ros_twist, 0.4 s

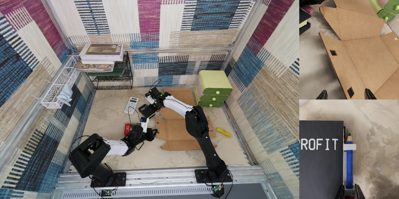R 464 23 57, 33 25 -91, 61 -79 0, 15. L 271 30 76, 58 -68 -45, -44 -73 53, 46. Camera -109 46 883, 63 0 -78, -3 -100 -3

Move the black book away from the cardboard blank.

right_twist: {linear: {x: 0.010, y: -0.008, z: 0.051}, angular: {x: 0.01, y: -0.07, z: -0.06}}
right_gripper: {position: 0.000}
left_twist: {linear: {x: 0.005, y: 0.006, z: -0.023}, angular: {x: -0.57, y: 0.55, z: 0.45}}
left_gripper: {position: 0.046}
